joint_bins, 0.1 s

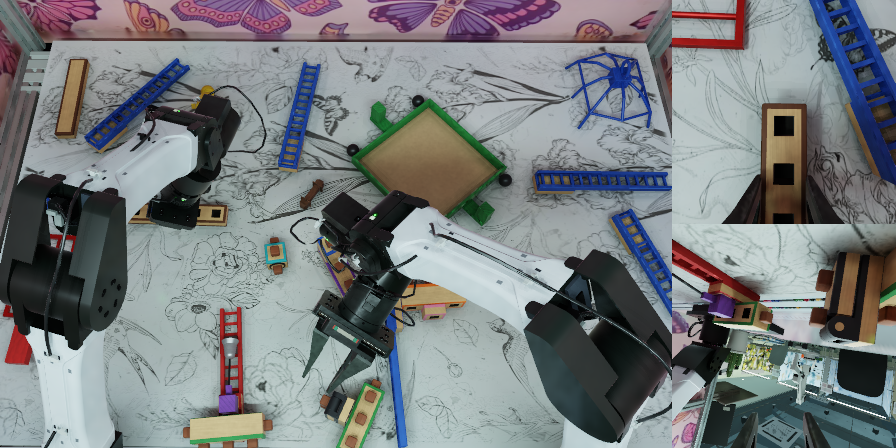R joints 45 111 77 -68 -58 62, 121 22 130, -69 52 -51, -50 -85 -19, 31. L joints -16 126 90 -60 -29 -106, 391 274 30, 3 49 -87, 100 -4 2, 31. Camera 3 2 866, 40 0 -92, 0 -100 0

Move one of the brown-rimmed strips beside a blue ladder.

128 128 128 128 128 128 89 128 128 128 128 128 128 0
